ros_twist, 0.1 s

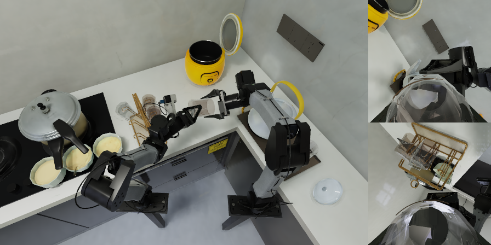R 332 -19 225, 0 92 -39, -83 -22 -51, 74. L 316 20 235, 68 -73 6, -42 -31 85, 73. Camera -177 40 900, 54 3 -84, 4 -100 -1

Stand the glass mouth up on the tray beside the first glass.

right_twist: {linear: {x: -0.001, y: -0.005, z: -0.016}, angular: {x: -0.07, y: 0.03, z: -0.02}}
right_gripper: {position: 0.046}
left_twist: {linear: {x: 0.008, y: -0.001, z: 0.027}, angular: {x: -0.03, y: -0.07, z: 0.02}}
left_gripper: {position: 0.092}
